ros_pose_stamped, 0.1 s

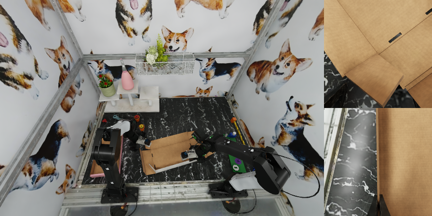R 163 -111 58, -12 42 -90, 97 23 -2, 3. L 278 192 29, -16 -46 -87, -91 42 -5, 91. Camera -121 78 895, 65 -3 -76, -4 -100 0
right_pose: {position: {x: 0.1625, y: -0.1109, z: 0.0576}, orientation: {x: -0.606, y: -0.763, z: -0.131, w: 0.182}}
right_gripper: {position: 0.0025}
left_pose: {position: {x: 0.2783, y: 0.1916, z: 0.0288}, orientation: {x: 0.517, y: -0.817, z: 0.157, w: 0.200}}
left_gripper: {position: 0.0912}

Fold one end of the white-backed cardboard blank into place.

right_pose: {position: {x: 0.1675, y: -0.1271, z: 0.0440}, orientation: {x: -0.619, y: -0.764, z: -0.108, w: 0.142}}
right_gripper: {position: 0.0000}
left_pose: {position: {x: 0.2637, y: 0.1755, z: 0.0331}, orientation: {x: 0.472, y: -0.843, z: 0.135, w: 0.219}}
left_gripper: {position: 0.0914}
